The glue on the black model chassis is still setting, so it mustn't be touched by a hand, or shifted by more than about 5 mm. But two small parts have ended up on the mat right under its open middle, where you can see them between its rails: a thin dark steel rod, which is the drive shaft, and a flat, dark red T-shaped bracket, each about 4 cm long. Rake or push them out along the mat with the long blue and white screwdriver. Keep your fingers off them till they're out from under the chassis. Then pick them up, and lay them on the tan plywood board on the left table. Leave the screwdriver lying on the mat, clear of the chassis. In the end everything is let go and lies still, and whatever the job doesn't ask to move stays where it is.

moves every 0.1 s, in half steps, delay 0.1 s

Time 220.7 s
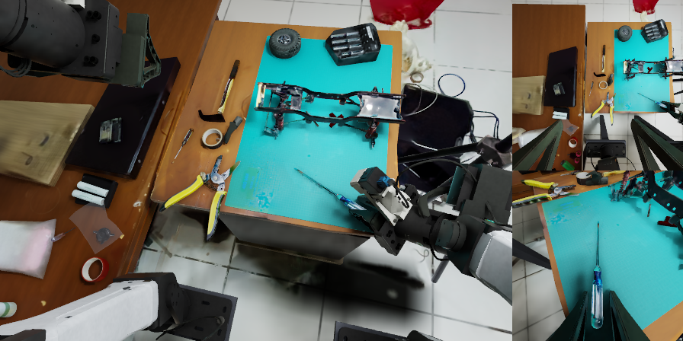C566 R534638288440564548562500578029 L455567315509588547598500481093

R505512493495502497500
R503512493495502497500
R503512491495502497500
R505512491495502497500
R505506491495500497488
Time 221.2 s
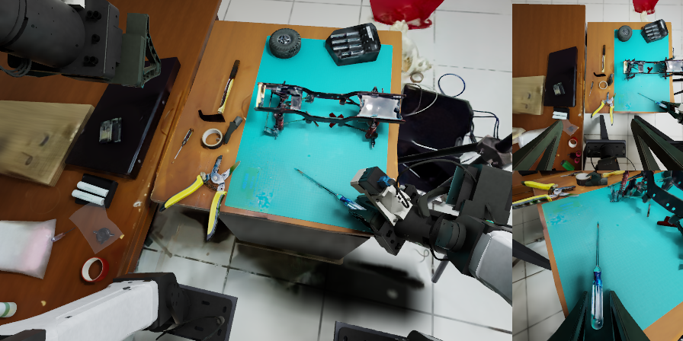C566 R534638288440564548562500578029 L455567315509588547598500481093

R505500491495500497488
R506500497497502494486
R508500499497502494492
R508500501497502494500
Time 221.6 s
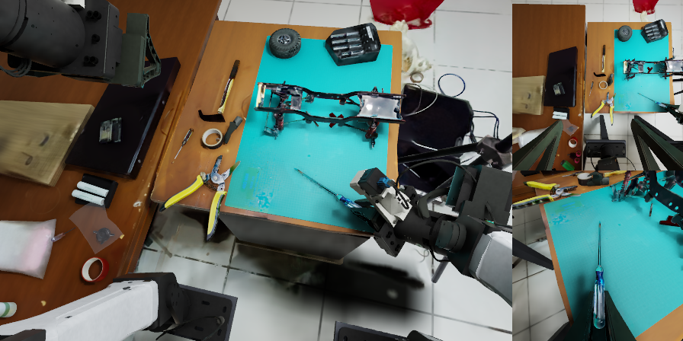C566 R534638288439564547562501579014 L455567315509588547598500481093

R508500501497502494500
R508500501499502494500
R508500501499502494487
R509500503
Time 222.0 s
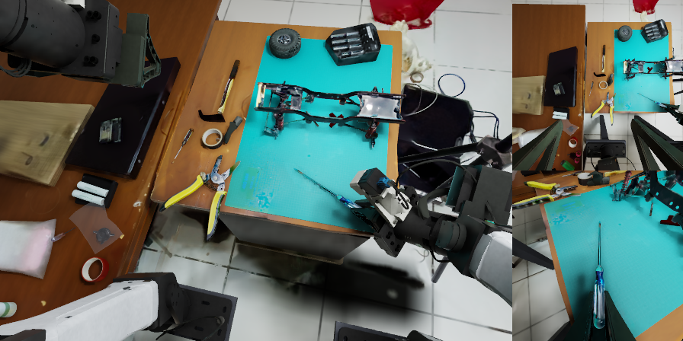C566 R534638287439565547562501579014 L455567315509588547598500481093

R507500503
R507500505
R507500505
R507500505
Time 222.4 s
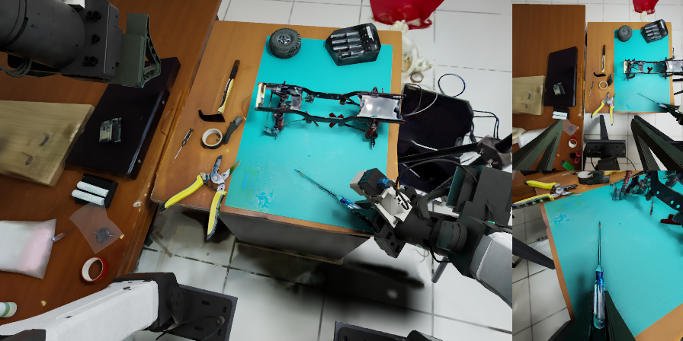C566 R534638287440565547562501579014 L455567315509588547598500481093

R507500505
R507500505
R507500505
R505500505
R505500503
R505500503
R504502501
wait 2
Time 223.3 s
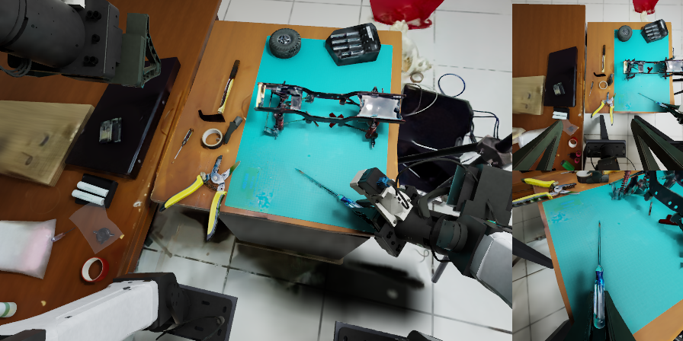C566 R534638287441566547562500578014 L455567315509588547598500481093

hold
R502492500501500504490
R500484500506500509490
R509470503507506507490
R517458503505514507490
R524450508507518507490
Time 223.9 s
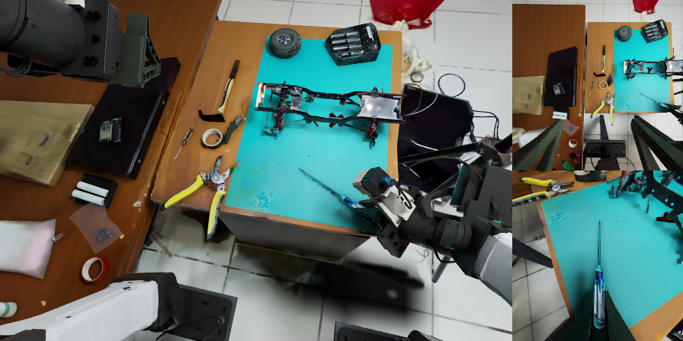C566 R536637286444568547565501576014 L455567315509588547598500481093

R527446516508522509490
R528452521510526510490
R525456526512528512490
R522462531511530514490
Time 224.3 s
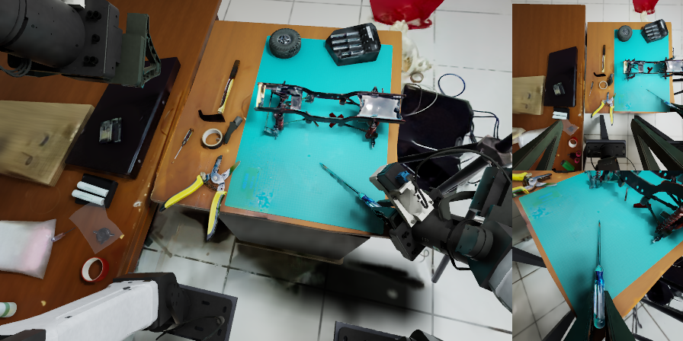C566 R545634287458573554577497564014 L455567315509588547598500481093

R513468528511530518490
R500472520510520521490
R482482515508510523490
R472492513508502523490
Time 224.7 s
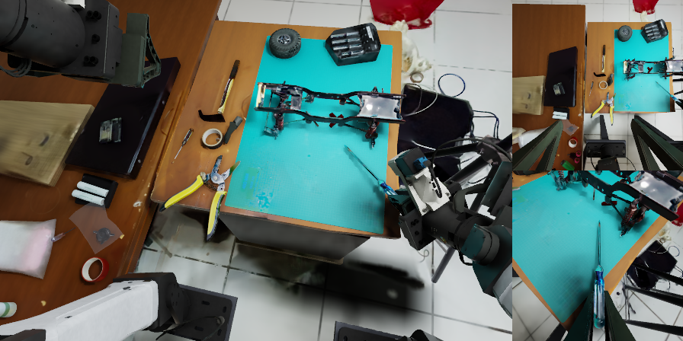C566 R551633291470573561586494550014 L455567315509588547598500481093

R464496515510498523490
R455502508507492525490
R450504507507490525490
R448502507507488525490
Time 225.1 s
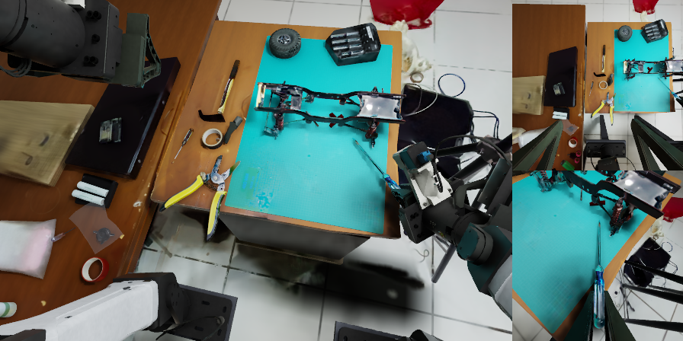C566 R552634294474572564589492545014 L455567315509588547598500481093

R448500505507488525490
R450496503506486523490
R453496498506486523490
R454494494506484523490
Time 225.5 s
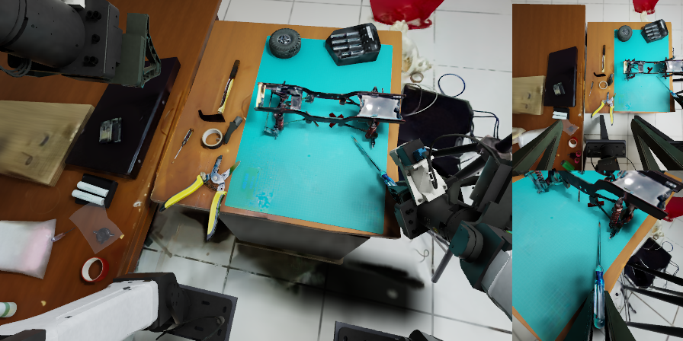C566 R552635296474572564590493544014 L455567315509588547598500481093

R454494494506484523490
R454494494506484521490
R454494494506484521490
R454492494506484521490
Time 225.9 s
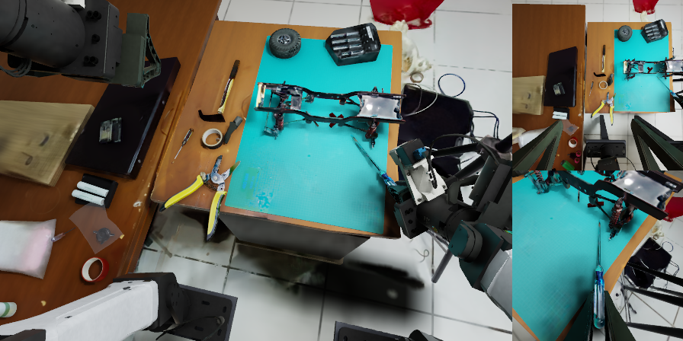C566 R551635296473572564590494544014 L455567315509588547598500481093

R459492495506486521490
R465490496505486517490
R471488499507490515490
R480486502506492511490
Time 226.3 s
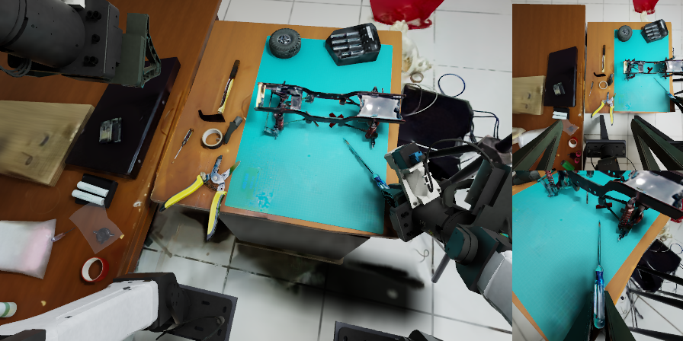C566 R548636294468570563588498547014 L455567315509588547598500481093

R487488504505494507490
R493488507505496503490
R499490506
R503492506
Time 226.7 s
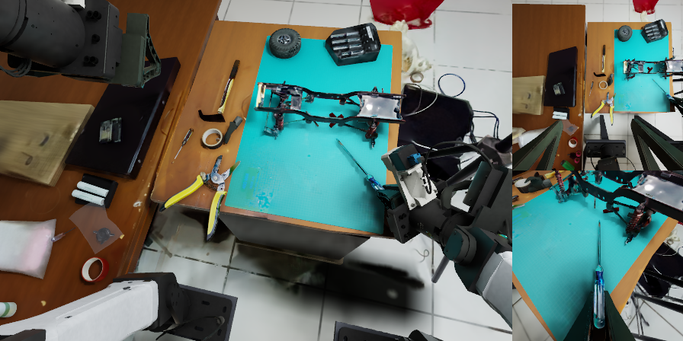C566 R546635294463568563587502550014 L455567315509588547598500481093

R503492506
R505494505
R505494505
R505494505
R505494505
R505494505
R505494505
R505496505
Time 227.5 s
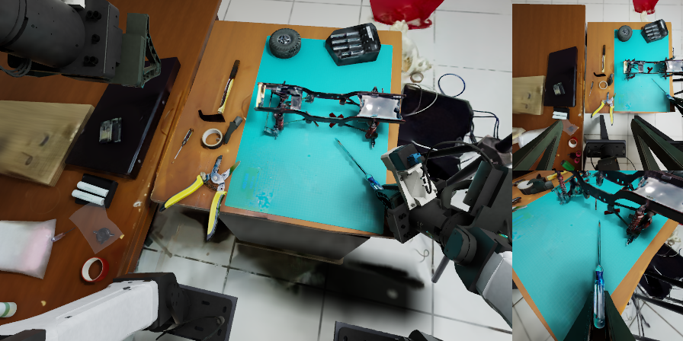C566 R546634294462567564587501550014 L455567315509588547598500481093

R505498503
hold
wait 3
R496498511
R488496524
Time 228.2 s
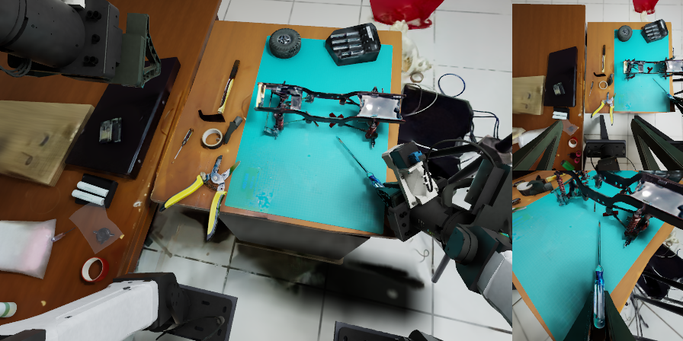C566 R546634295463567564587500550014 L455567315509588547598500481093

R482496534
R480502534
R479508532495504505490
R481510532495506505490
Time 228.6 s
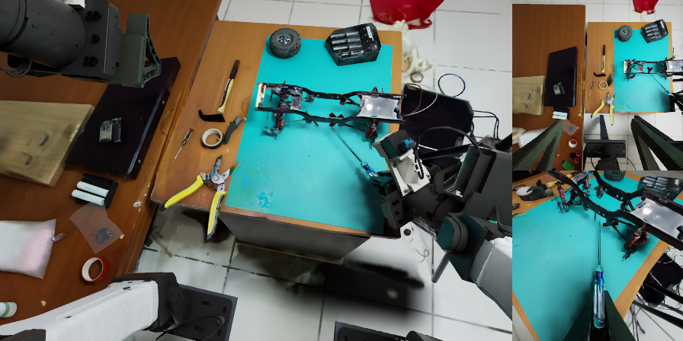C566 R543632301463566565586498552014 L455567315509588547598500481093

R481512532494506503490
R479512532494504503490
R482516534494504503490
R482520534494506503490
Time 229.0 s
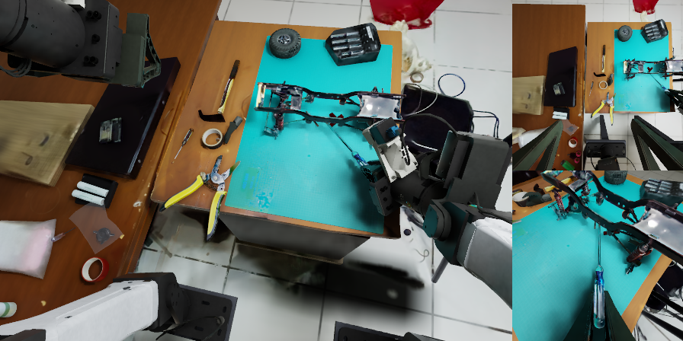C566 R539633307462566565586498552014 L455567315509588547598500481093

R481522530494506503490
R483522527494504503490
R484520527494504501490
R486518525494504501490
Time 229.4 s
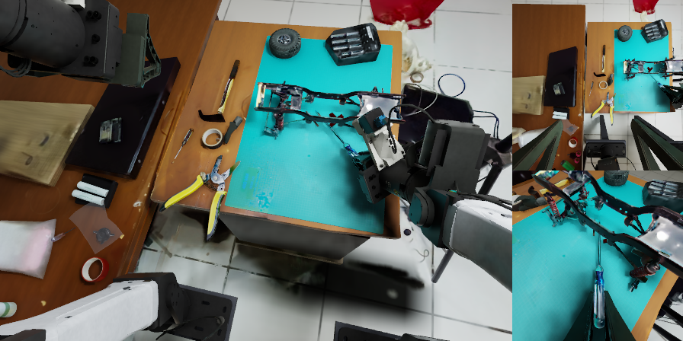C566 R537635312463567564586499551014 L455567315509588547598500481093

R491514516494504501490
R494516511494504501490
R494520509494504499490
R493526505491502497490
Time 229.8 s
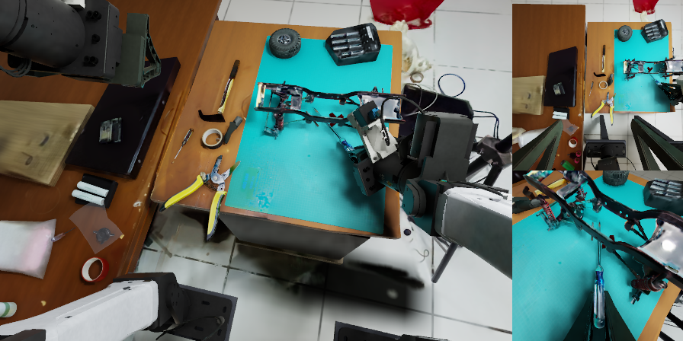C566 R535636315463568564586499551014 L455567315509588547598500481093

R496526503489502498490
R498524500489502498490
R497528496489502496490
R497528492489502496490
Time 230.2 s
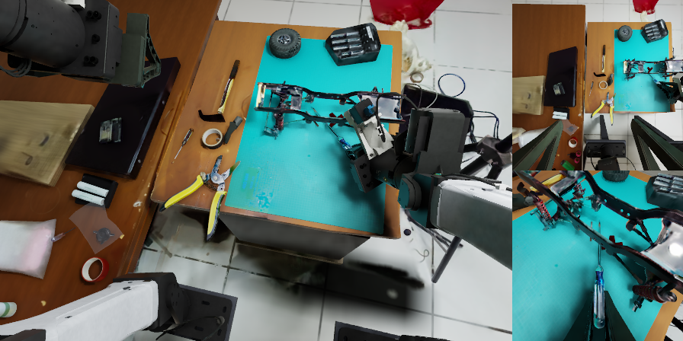C566 R535636316464569563586499551014 L455567315509588547598500481093

R498530490489502498490
R500530488489504498490
R500530486489504498490
R500530486489502498490
R500530486490502500490
R500528486490502500490
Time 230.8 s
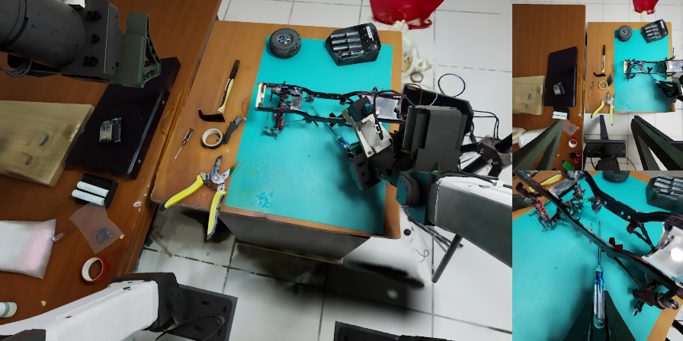C566 R535636317464569563586498551014 L455567315509588547598500481093

R499526484490502500490
R501526484490502500490
R501522486491502497490
R501520486491502497490
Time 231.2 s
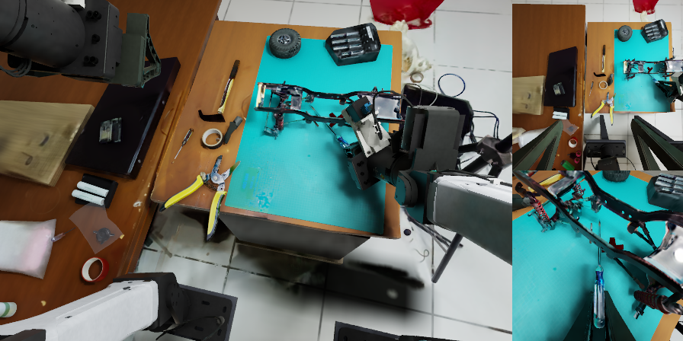C566 R534637317464569563586499551014 L455567315509588547598500481093

R501518486493502497490
R504516487494502499490
R504514487494500499490
R502512487
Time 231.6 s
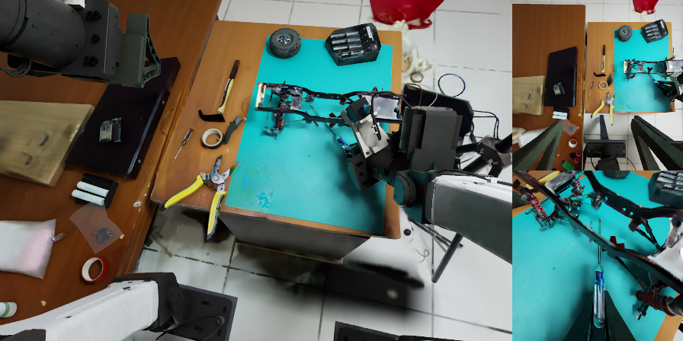C566 R534638317465570562586499550014 L455567315509588547598500481093

R502510487
R502510489
R502510489
R502510489
R502510489
R502510489
R502510489
R502510489
R502510489
R502510489
R504508487496496499490
R504508487496490499490
R506506487496484499490
R503504485498478498490
R501504486498474500490
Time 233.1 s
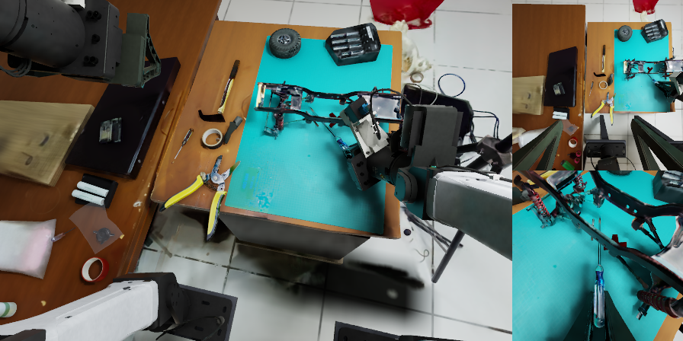C566 R534638316463572559584500554014 L455567315509588547598500481093

R501504486500472500490
R502502487500474502490
R501504486502474502490
R502504487502476502490
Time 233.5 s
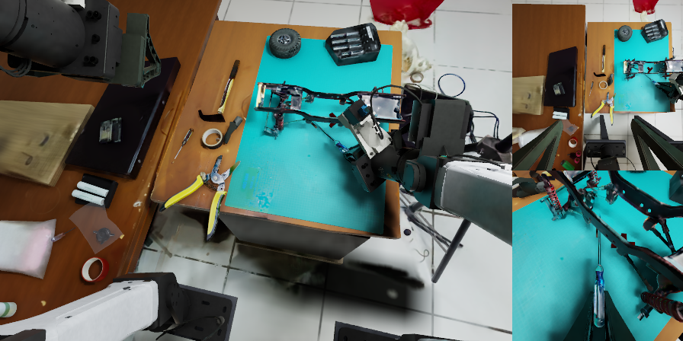C566 R534638315456573553577500564014 L455567315509588547598500481093

R504504487502476502490
R504504487502478502490
R506504487502478500490
R506504489502484500490
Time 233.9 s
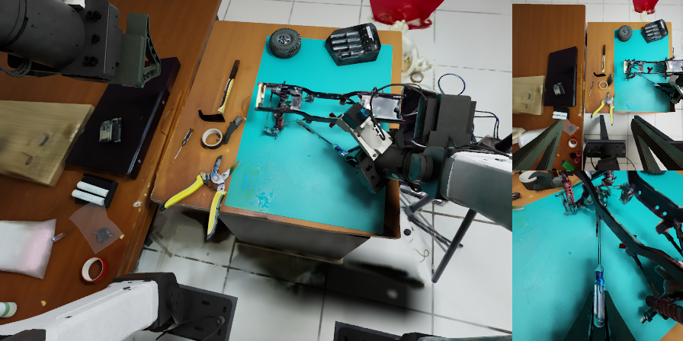C566 R534638313450573547569501573014 L455567315509588547598500481093

R507504493502490502490
R508504497
R508502497
R508504497
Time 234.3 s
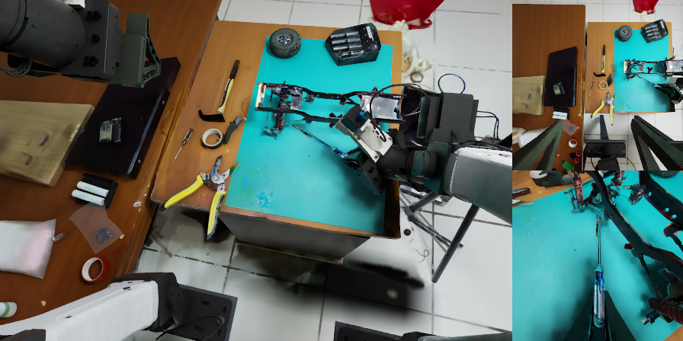C566 R534638313448573545565500576014 L455567315509588547598500481093

R510504498
R508504499
R508504499
R510504498
R510504498
R508504499
R508504499
R510504498
R509504494500496502490
R509504492500488500490
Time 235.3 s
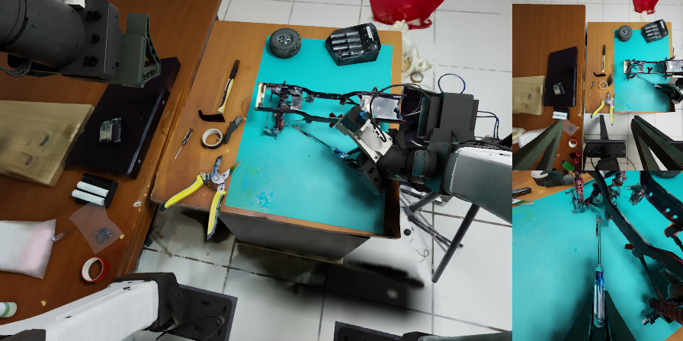C566 R534638313448572545565500576014 L455567315509588547598500481093

R510504490500482500490
R510504490502478500490
R510504490504478499490
R513504492506476497490
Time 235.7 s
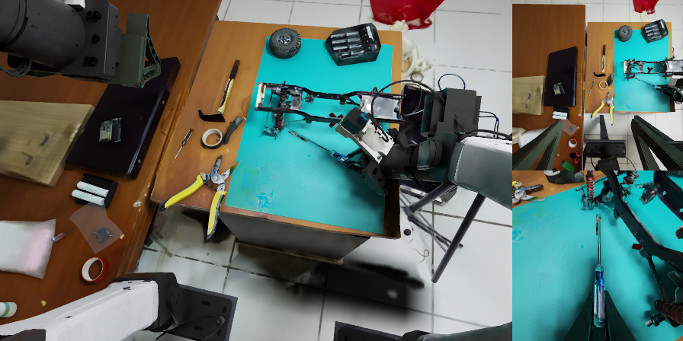C566 R533638311443573538558503582014 L455567315509588547598500481093

R515504491506474497490
R515502493506472497490
R515504493507470495490
R515504495511470494490
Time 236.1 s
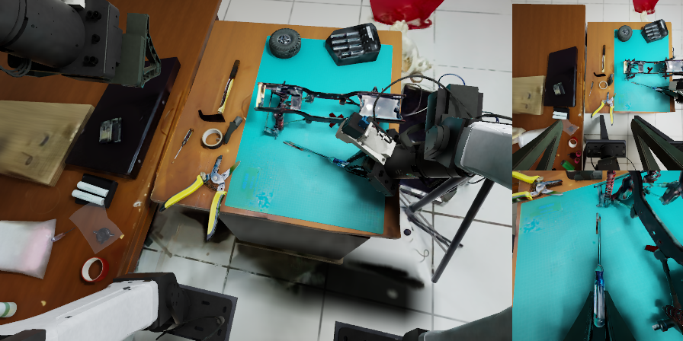C566 R533638308437573528546506589014 L455567315509588547598500481093

R512504488511476494490
R509504480511484494490
R507504470509492494490
R503504459505498495490
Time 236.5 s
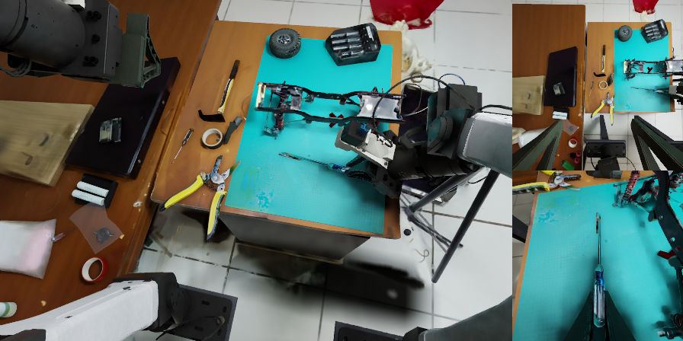C566 R533638305435572522534503594014 L455567315509588547598500481093

R500500500500500500490
R500500500500500500490
R504502509
R504502509
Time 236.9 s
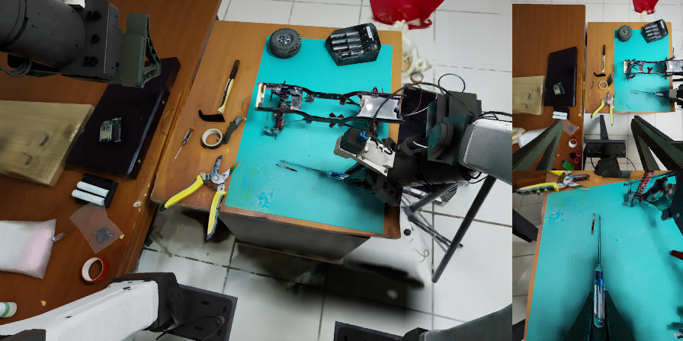C566 R532638302434572519533505594014 L455567315509588547598500481093

R504502509
R503500508507498495490
R501498508509496492490
R501498504510492490490
R500498502512490488490
R500498498512484488490
R501498496510480488490
R506498497510478488490
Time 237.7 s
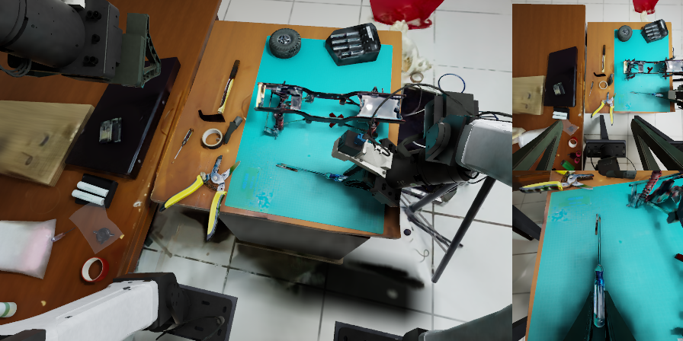C566 R530638300433573516528506596014 L455567315509588547598500481093

R509498505514480487490
R510498510516480489490
R510498508514482489490
R510488512515490495490
